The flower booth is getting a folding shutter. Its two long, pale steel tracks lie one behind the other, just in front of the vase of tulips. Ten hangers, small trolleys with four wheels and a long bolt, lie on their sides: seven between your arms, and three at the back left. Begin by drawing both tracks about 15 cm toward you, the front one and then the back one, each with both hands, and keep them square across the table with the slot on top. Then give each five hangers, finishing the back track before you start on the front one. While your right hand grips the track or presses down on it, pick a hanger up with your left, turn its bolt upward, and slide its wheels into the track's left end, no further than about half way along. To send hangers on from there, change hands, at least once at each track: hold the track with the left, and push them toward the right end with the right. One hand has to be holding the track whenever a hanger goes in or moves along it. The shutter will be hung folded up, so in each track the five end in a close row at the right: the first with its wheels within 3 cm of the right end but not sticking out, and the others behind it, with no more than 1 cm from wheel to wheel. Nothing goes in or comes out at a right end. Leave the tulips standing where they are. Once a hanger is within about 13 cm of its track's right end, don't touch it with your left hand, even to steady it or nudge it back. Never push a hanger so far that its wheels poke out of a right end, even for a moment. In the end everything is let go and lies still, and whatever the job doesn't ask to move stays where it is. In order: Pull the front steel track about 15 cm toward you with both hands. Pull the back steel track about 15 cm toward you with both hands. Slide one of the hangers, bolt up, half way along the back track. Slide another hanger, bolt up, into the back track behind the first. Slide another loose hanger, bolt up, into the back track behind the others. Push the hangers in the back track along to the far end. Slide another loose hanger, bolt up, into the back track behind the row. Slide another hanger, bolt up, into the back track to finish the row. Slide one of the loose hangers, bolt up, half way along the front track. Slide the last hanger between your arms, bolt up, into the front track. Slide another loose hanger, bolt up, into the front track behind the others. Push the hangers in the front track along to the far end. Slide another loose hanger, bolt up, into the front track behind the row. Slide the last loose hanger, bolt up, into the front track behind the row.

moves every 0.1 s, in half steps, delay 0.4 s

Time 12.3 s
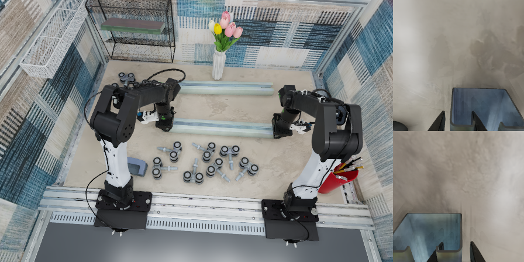C560 R589710368496600503494503400027 L470714378501600499504501600026

R504462546508498499505 L499448566512500499511
R503484568506498500505 L499468594512500501511
R504500598506496500513 L496488631514500503515
R503518612506494500510 L492508649512498505509
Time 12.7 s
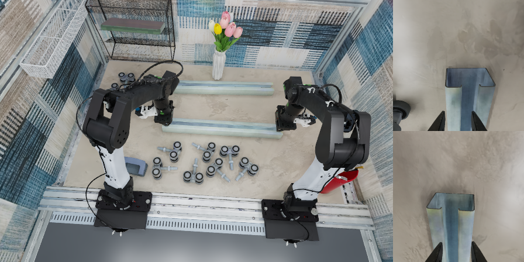C560 R589699372496599513494513401028 L471703381505600507504493600026

R503524618504494500508 L490514651513498507505
R504522622506494500500 L490510649515498507500
R504518626508494499500 L491508635513498507500
R504522622508494499500 L490510623511498509500
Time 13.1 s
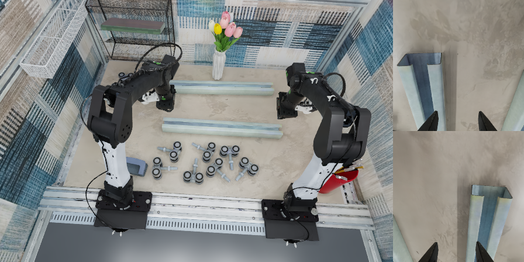C560 R589692384496598521494521402040 L473695397508598517502483599042

R505526610506496500500 L486518599507498510500
R504530604504496500500 L482526582505498510500
R505534588500496498500 L480536552501500510500
R504536576498496498500 L481542538499500508500
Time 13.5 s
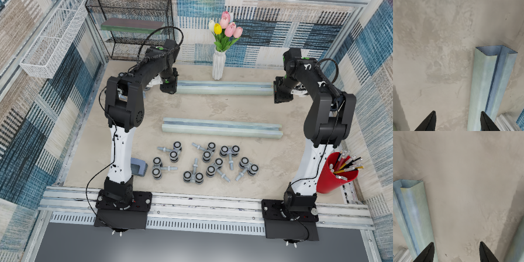C560 R589691406496596529496529404045 L474695421508596527499473596044

R504548548496496498500 L481542518497500508500
R504558528492496499500 L483536513497500508500
R502562506490498499500 L483530509498500506500
R502560504490498499500 L483528507496500506500
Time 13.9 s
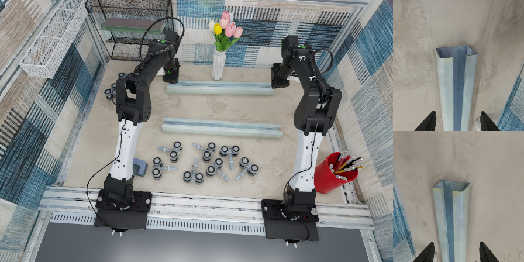C560 R589690425496593537498537407045 L475695434508594532498468595044

R502552500492498499500 L485528507496500506500
R502550500492498499500 L485528507496500506500
R502550500492498499500 L485526509498500506500
R502550500492498499500 L485526509498500506500
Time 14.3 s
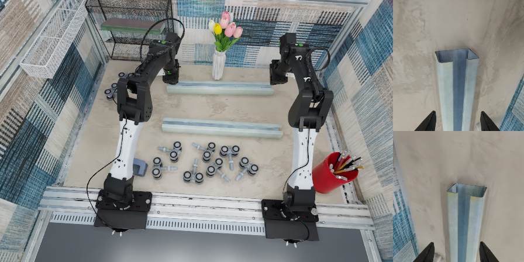C560 R589692431496592538498538408045 L475697435507595531499469595044

R502550500492498499500 L485524509498500506500
R502550500492498499500 L489516507
R502546500492498501500 L496504506
R502532500 L500492506
R502512502 L502490504
